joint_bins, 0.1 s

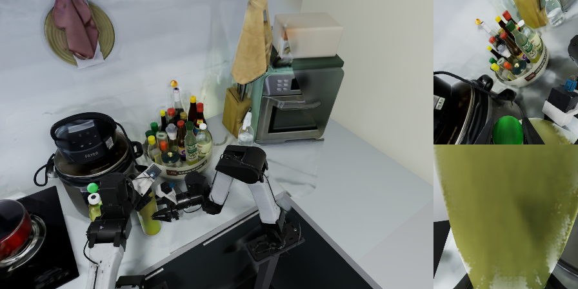R joints 43 112 33 71 -38 -5, 248 118 116, 17 98 -10, 99 -17 1, 55. L joints -23 37 45 -28 10 45, 240 118 295, 79 -52 -34, -60 -50 -63, 31. Camera -370 167 973, 65 -32 -68, -44 -90 0

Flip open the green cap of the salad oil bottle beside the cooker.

128 128 128 128 128 128 38 118 125 124 133 114 138 75
